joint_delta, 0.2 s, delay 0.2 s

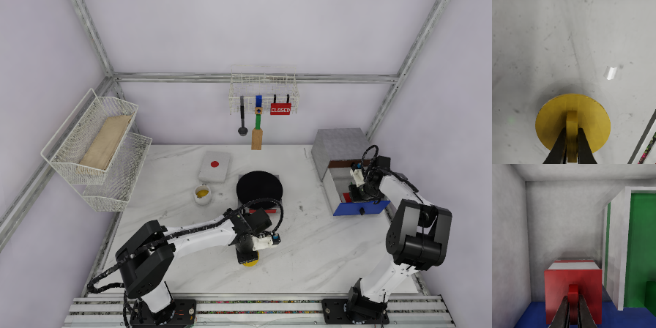R joints -16 102 72 -41 -7 -19, 388 -394 81, 35 2 -94, 6 -100 0, 9. L joints -56 95 62 -48 4 22, 167 33 57, 3 -16 -99, -98 -20 1, 9. Camera -126 54 890, 65 -1 -76, 0 -100 1

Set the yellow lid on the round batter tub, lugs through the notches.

R500500500500500500493 L621464545425496476494
